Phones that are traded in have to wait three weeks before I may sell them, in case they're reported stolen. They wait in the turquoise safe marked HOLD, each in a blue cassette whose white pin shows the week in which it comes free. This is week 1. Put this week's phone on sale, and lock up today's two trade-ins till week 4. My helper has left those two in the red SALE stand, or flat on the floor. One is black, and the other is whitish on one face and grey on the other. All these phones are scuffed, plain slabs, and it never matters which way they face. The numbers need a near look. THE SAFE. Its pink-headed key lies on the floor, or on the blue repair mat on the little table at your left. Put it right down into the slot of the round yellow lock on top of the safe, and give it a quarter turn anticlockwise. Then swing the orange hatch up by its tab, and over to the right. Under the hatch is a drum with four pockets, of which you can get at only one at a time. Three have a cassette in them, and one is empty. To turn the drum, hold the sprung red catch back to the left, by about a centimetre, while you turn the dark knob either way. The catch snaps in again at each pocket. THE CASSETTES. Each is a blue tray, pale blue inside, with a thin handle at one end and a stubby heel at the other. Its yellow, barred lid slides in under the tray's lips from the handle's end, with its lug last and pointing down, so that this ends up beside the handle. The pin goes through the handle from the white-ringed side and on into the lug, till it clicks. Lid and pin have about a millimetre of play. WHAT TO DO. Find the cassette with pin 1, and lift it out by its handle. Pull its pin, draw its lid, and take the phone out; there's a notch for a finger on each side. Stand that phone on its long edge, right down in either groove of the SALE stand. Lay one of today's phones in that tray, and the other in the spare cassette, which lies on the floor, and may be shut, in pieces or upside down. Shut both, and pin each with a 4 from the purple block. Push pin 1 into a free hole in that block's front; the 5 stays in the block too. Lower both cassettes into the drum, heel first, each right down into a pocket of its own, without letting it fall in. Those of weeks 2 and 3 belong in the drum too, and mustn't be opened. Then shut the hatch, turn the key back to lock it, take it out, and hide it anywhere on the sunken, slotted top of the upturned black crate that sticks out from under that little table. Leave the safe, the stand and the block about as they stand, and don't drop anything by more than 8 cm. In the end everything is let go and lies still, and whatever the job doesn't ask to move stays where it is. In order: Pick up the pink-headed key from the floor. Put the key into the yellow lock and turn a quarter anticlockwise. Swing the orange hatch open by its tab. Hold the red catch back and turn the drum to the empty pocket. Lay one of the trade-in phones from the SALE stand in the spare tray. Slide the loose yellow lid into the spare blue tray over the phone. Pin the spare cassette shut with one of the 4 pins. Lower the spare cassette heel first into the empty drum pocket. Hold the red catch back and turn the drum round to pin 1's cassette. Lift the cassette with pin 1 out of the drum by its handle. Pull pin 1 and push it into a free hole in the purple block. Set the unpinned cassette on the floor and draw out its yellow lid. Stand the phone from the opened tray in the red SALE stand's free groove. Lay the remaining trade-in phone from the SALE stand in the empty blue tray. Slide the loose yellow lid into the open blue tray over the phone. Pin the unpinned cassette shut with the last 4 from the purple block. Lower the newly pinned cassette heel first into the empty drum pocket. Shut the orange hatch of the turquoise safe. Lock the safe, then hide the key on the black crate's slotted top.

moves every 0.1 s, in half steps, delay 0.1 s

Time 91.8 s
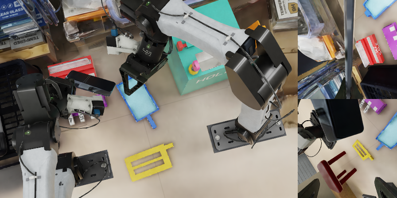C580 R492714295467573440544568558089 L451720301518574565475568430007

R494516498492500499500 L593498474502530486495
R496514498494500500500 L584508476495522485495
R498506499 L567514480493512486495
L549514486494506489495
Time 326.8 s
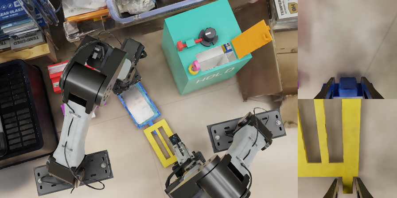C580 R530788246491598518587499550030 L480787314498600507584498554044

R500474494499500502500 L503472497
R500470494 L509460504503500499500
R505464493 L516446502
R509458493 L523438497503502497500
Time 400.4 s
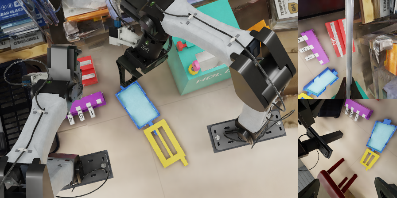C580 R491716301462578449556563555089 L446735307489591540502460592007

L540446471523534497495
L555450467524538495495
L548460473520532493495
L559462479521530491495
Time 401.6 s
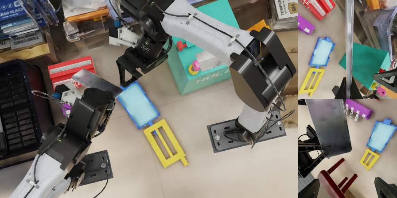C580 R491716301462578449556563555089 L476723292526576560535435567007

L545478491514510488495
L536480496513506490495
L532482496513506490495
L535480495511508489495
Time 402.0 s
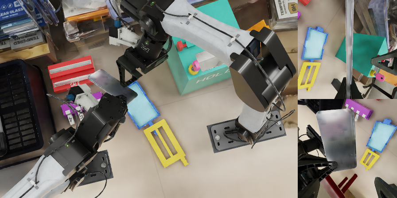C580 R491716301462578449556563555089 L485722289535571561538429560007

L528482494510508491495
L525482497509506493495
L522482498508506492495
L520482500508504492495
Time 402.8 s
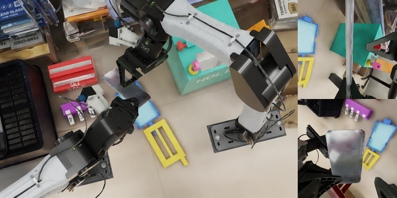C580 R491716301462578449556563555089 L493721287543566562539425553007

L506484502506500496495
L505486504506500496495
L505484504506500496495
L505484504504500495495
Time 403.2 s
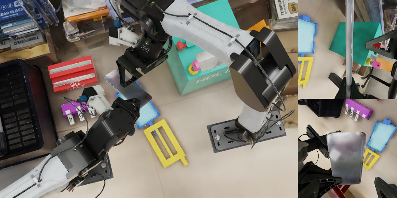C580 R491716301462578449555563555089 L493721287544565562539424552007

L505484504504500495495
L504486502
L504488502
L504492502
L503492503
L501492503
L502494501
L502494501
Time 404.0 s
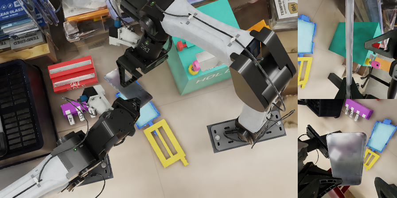C580 R491716301462578449555563555089 L494720287544564562538424552007

L502494501
L502494501
L502494501
L502494501
L502496501
L502496501
L502496501
L502496501
L502496501
L502496501
L502496501
L501496503
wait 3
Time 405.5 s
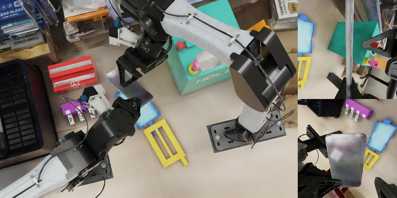C580 R491716301462578449555563555089 L494719287545564563538423552007

hold
R495510496498500499500
R491518490496500500500
R489524485
R488526482494502500500
R493520486493502497500
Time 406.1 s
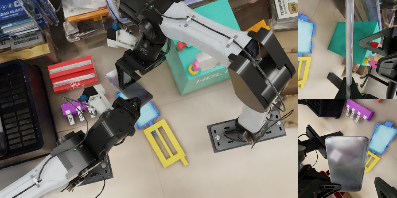C580 R489718300461577450553563556089 L494719287545564563538423552007

R495518487491504496500
R494518489493504495500
R495522487493504495500
R495522487493504495500
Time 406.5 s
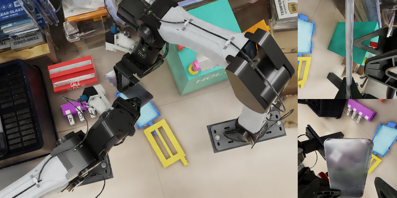C580 R488720298461577450552564556089 L494719287545564563538423551007

R495522487493504495500
R494522489493504495500
R496518490493504495500
R499514493492504494500
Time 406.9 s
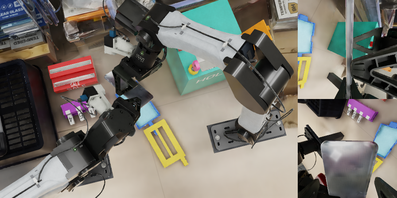C580 R487722297460577450552564556089 L494719287545564563538423551007

R500512496492504494500
R500510496493504495500
R501512498494504493500
R501512498494504493500
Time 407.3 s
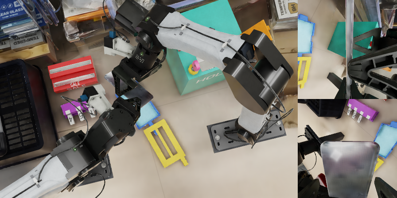C580 R487722296460576449553564556089 L494719287545564563538423551007

R501510498495502496500
R501510498495502496500
R501508498
R501504498
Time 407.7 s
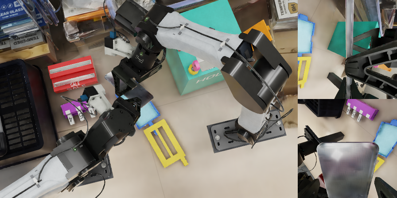C580 R487723296461576448554564554089 L494719287545564563538423551007

hold
R500500500500498500460
R500500500500498500460
R500500500500498500460
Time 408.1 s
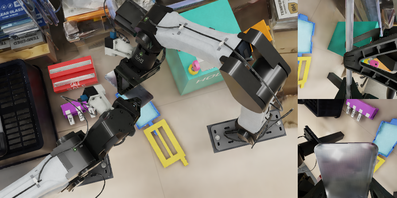C580 R487723296461576448555565553069 L494719287545564562538423551007

R499500502502498501460
R499500502502498501460
R499500502502498501460
hold
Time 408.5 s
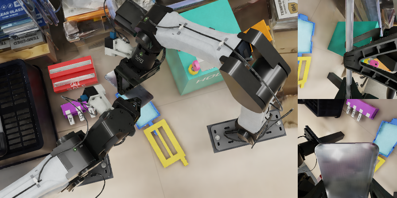C580 R487723296461576448555565553068 L494720287545564562538423551007

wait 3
L498500499502500501521
L498500499502500501521
L498502499500500500514
R497494501 L496504498
R497492501 L496504498
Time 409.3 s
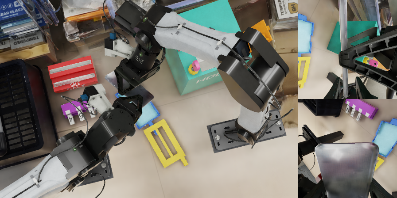C580 R487724296462576448554564554068 L494719287545563563538423551026

R497492501 L498504499
R497492501 L499506497
R497492501 L499506497
R497492501 L498506499
R497494501 L496506498
R497494501 L498506499
R497494501 L498506499
R498494499 L498506499
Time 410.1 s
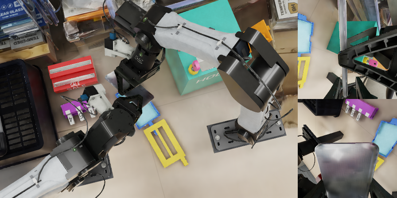C580 R487724296462576448555564554068 L494719287545563563538423551026

R498494499 L499504497
R498494499 L498504499
R500494500 L498504499
R500494500 L498504499
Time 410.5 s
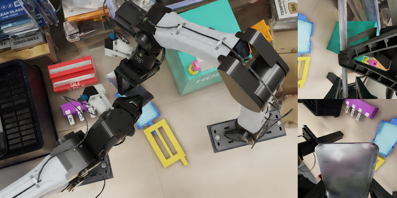C580 R487724296462576448555564554068 L494719287545563563538423551026

R500496500 L498504499
L498504499
L498504499
L498504499
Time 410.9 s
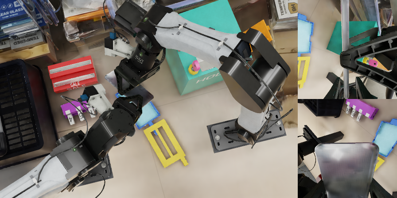C580 R487724296461576448555564554068 L494719287545563563538423551026

L499504497
L498504499
L498504499
L499504497
L498504499
L498504499
L498504499
L499504497
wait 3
L496498494
L491494490
L489484485
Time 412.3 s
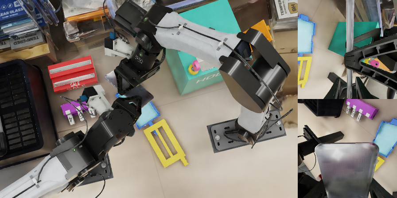C580 R487724296461576448555564554068 L493720287544564562539424552026

L487480484
R503530499509504489490 L485466479
R505562498518506477490 L481456477503498497500
R513568499520508474490 L487454484
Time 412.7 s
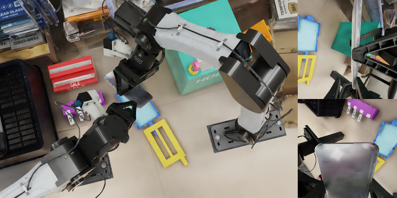C580 R485724296461577449554564555068 L489719282544566561540425553026

R527584498519512465490 L486430488508498492500
R529594499521514461490 L473412482508500492500
R529594499521514461490 L473408482509500489500
R533600499521516459490 L473406482509502489500
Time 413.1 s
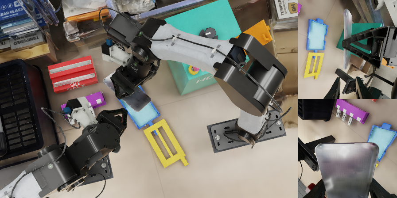C580 R485732295467585460560552561068 L484714277542568560542427554026

R535610499522516457490 L466410477508502490500
R538612498521516455490 L466410477508504490500
R541618500525518452490 L481428488509504489500
R542624503529518451490 L498450495508504490500
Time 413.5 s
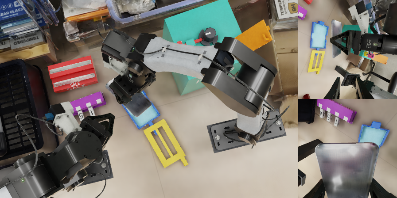C580 R486743294476592470568538563068 L477704273543567560541426553026

R542606504525516456490 L503468497507504494500
R546606504527518455490 L503470499504502495500
R544610508532518455490 L501470503505500493500
R543598507528516460490 L503470503507500494500
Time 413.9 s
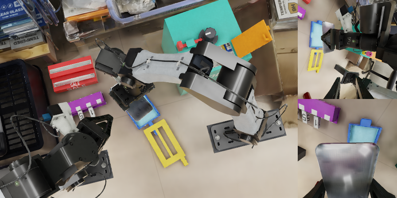C580 R487755293490598481575520563068 L477703273544567560541425552026

R542592509527516461490 L504478502504502495500
R532580518528514468490 L501486503
R525576519529512473490 L502492501
R521564517525510476490 L503496499
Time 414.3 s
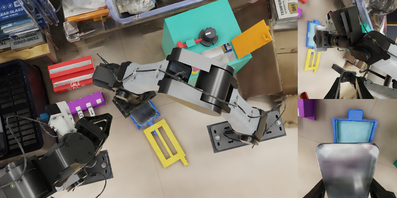C580 R491767291504599489580503560068 L477700273546565561540424551026

R516554520520510482490
R511548520518508488490
R515546517515506489490
R518542514514504488490
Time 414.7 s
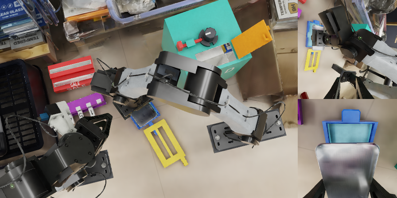C580 R491772292509599494581497558068 L477699273546564561540423551026

R516542513514504488490
R516542513513504490490
R516542513513504490490
R517536511511502489490
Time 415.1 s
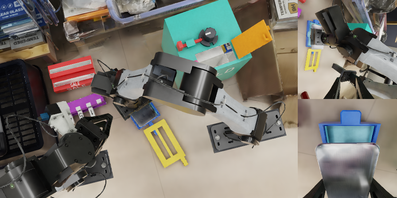C580 R491775292509599495582496558068 L477699273546564561540424551026

R520532510512502488490
R517528511511502489490
R516526513511502489490
R519526512511502489490
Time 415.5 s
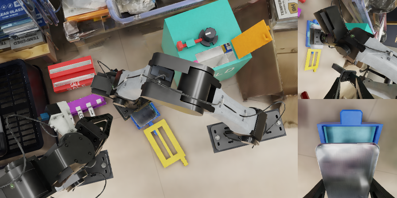C580 R491776292509599495581495558068 L477699273546564561540424550026

R519524512511502489490
R518520510510502491490
R510512508507502494490
R505506504
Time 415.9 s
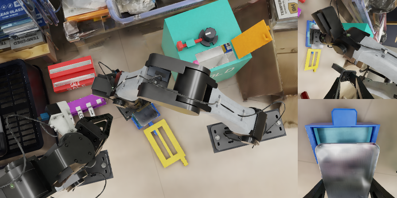C580 R493779293513599499581490557068 L477699273546564561540423550026

R503502503
hold
hold
hold
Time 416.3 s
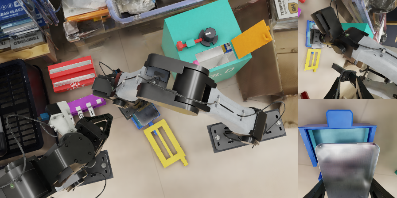C580 R493780294514599500582488557068 L477699273547564561540423550026

R498506499
R498512499499500502490
R496516498
R496516498500502504490
R494512500
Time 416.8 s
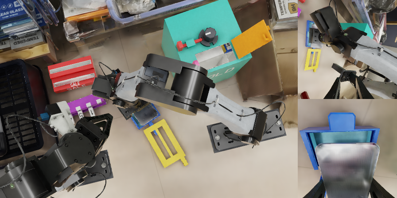C580 R492781294513599501582489556068 L477699273547564561540423550026

R492510499500502506490
R496512498
R498514499
R503516497497500501490
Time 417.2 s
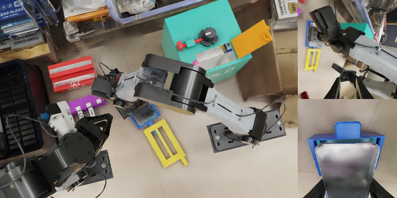C580 R490783295510600502583491556068 L477699273547564561540423550026

R499516497
R499514497
R502516496497500503490
R501518498
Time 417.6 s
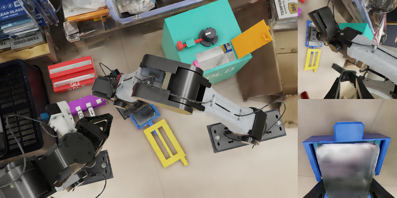C580 R490785295509600502583491556068 L477699273547564561540423550026

R502518496
R509514495
R507508494
R506506496
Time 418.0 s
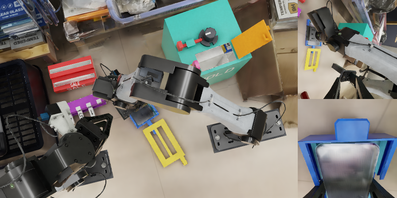C580 R489787295508600502583492556068 L477699273547564561540423550026

R506506496
R506506496
R506506496
R507506494
R507506494
R507504494
R509504495
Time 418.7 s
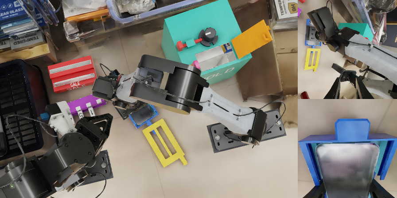C580 R489787295507600502583493556068 L477699273547564561540423550026

R509504495
R509504495
R509504495
R509504495
R509504495497500497514
R509504495497500497511
R509504495497500497509
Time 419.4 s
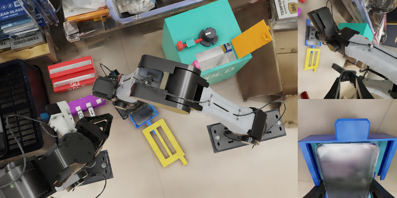C580 R489787295507600502583493556073 L477699273547564561540423550026

R508504497
R508504497
R506504496
R506504496
R506504496
R506504496
R506504496
R508504497
R508504497
R508504497
R506504496
R508496497
R508488497
R506480496
R504472495
R506454496
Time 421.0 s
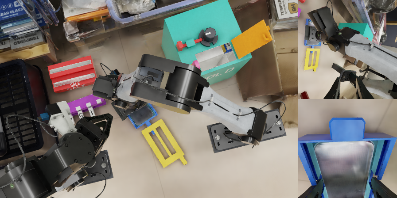C580 R489787295508600501583493556078 L477699273547564561540423550026

R499438502
R505430487506500507500
R509428473510500513500
R520440456511500515500
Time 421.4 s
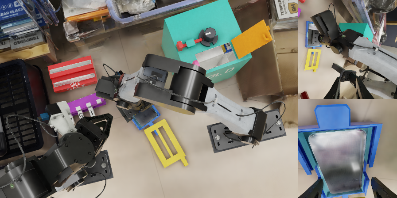C580 R495783292512599499582491556078 L477699273547564561540423550026

R522456448515504517500
R528466444515506517500
R514470467512508512500
R513468473514510512500 L500526515495502507500
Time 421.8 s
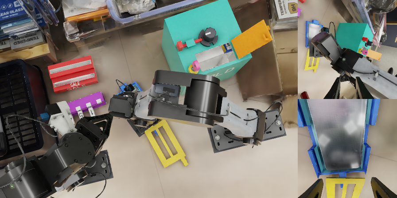C580 R503780280508600501581493559078 L477699273547564561540423550026

R511470468516510518500 L501552529490504513500
R526470454519508517500 L505582530482514523500
R512472470515508515500 L512586507479524524500
R511474474515512515500 L515588506477526523508
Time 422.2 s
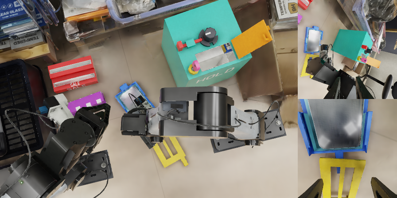C580 R511779272506600504580493559078 L476703279541567563539425554026

R511474468516512518500 L514588512479524519508
R524474454516510518500 L509604521475522524500
R509476469515512517500 L504586506479520519500
R508476471514514519481 L504582506479520519505
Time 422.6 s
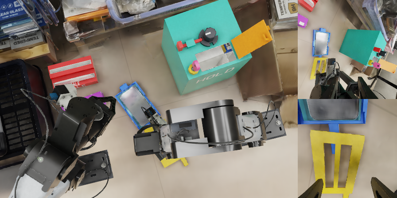C580 R518779264504600508580492559078 L477713284538575554549434557034

R509478463515514521481 L504584512479518519505
R522478448515512521491 L500604520473516523500
R505478467511514520500 L497586503477514519500
R502482468510518522485 L496584500480514518500
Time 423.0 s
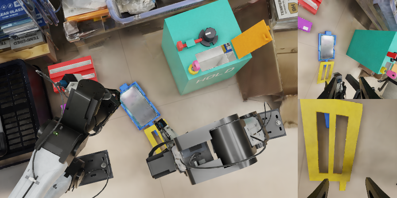C580 R526778256502599513580491560060 L478723290533583546558444559038

R503484462510516524485 L496586509480514518500
R514488452510514522492 L494596515476514520500
R500500468509516521484 L491606511470514524506
R489514485507516520485 L494598515476514522506
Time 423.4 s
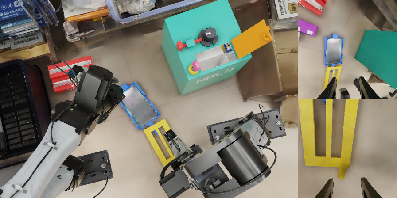C580 R531778249498599516581493559042 L478735295527589536565455561040

R486524498506514516493 L494588519478514521500
R486514503506510511500 L496578531482514523500
R483500504506508511500 L495576537484512524500
R476492501504504512500 L494578536484512524500
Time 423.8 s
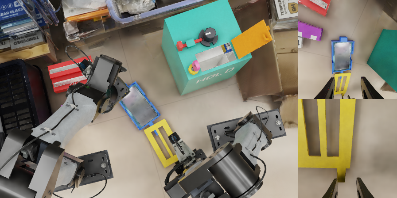C580 R532783248496598517584494554031 L478749299520595523573470561044

R475490498503504514500 L490580535482512523500
R477490499504502512500 L488580534482512523500
R478490502504502512500 L488580534484512524500
R480490500504502510500 L490576530484510522500
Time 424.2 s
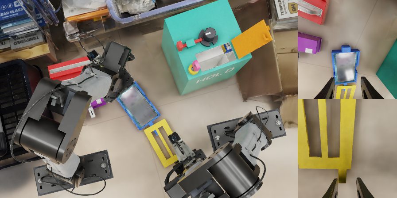C580 R531783248495598518584495554031 L479762306510599513579484560044

R484492498501502509500 L488570523487510521500
R487492495500502506500 L487560516488508519500
R490494494 L486552507489506517500
R492496494 L486540498490506513500
